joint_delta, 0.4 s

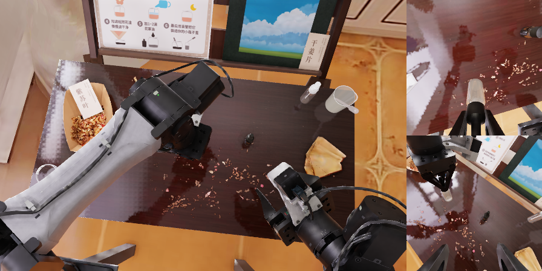R joints -13 49 46 -46 -40 -45, 249 -172 202, 63 52 -58, 69 -72 10, 59. L joints -34 112 100 -74 7 -22, 313 -4 124, 0 -13 -99, -22 -97 12, 22. Camera 179 -53 760, 24 3 -97, 14 -99 0

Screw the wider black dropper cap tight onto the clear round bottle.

R589451352848448595501 L556405509502591357494
